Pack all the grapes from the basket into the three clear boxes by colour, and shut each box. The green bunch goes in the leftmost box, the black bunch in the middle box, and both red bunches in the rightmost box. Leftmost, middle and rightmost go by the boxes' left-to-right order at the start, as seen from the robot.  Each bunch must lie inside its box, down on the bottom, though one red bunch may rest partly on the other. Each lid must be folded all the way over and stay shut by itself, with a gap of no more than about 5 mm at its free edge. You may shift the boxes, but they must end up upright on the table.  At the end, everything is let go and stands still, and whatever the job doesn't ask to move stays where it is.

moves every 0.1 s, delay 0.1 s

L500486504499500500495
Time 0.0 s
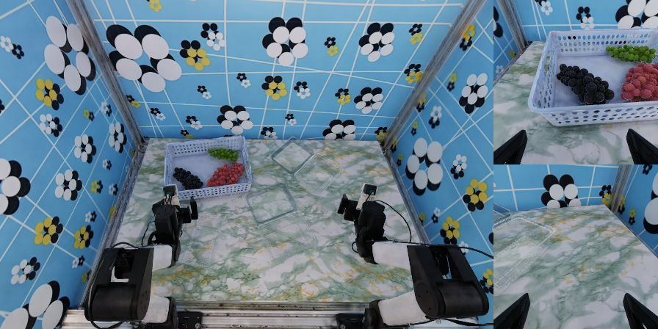C551 R603702374524537590597498475095 L439701374495536593600497507095

L500473508499499499495
L501462517496498497492
L501462523493497495492
L501476525486495492492
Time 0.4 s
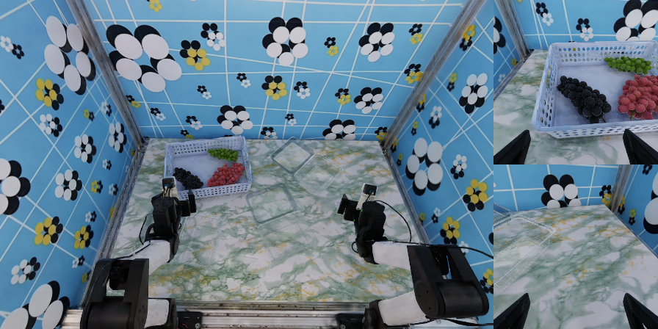C551 R603702374524537590597498475095 L439689380495534594600496507084

L502489524480493491492
L504498525475491489495
L505505525472489488500
L504510522470487489500
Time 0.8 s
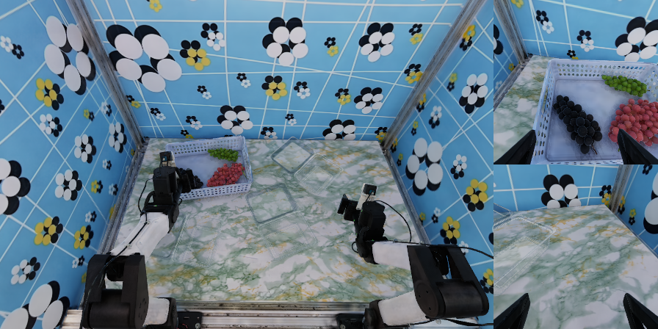C551 R603702374524537590597498475095 L440679393493547588598488514077

L504514518470486489500
L504518513469484491500
L504521508469483492500
L504524502468482493500
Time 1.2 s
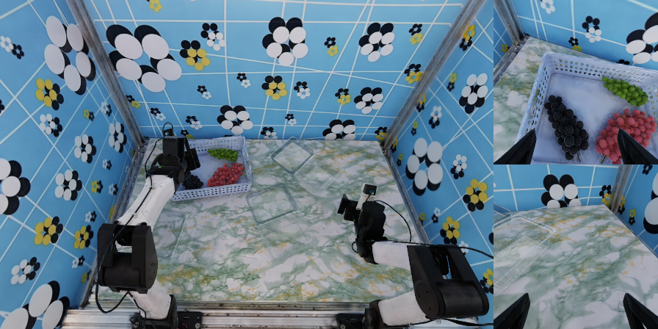C551 R603702374524537590597498475095 L443678404490567573594483529077

L504525496468482495500
L502527489469481497500
L502529482469481499500
L501534475468481502500
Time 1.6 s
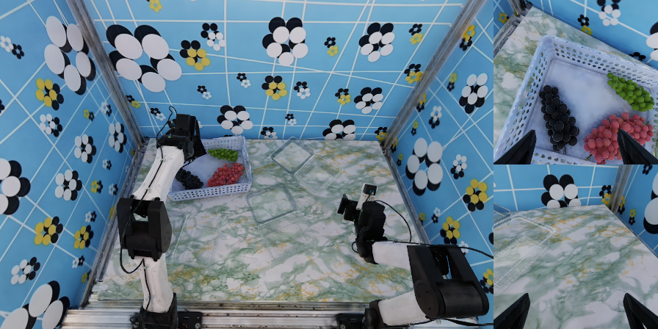C551 R603702374524537590597498475095 L446680409485581557589485544077

L500537471468481503500
L497542470471485504500
L494543470476489505500
L492538473480493505500
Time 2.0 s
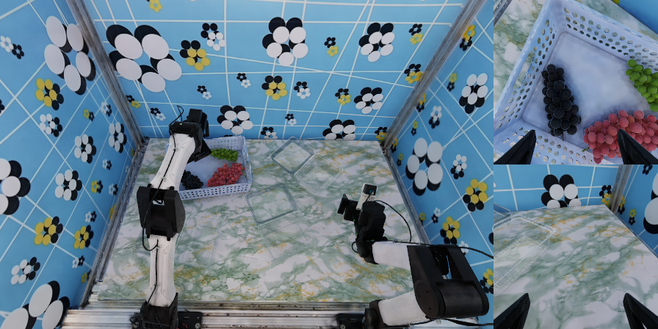C551 R603702374524537590597498475095 L447692407479593531581499559077

L494525481487495504500
L494521487491496503500
L494518491493497503500
L494519492494498503500
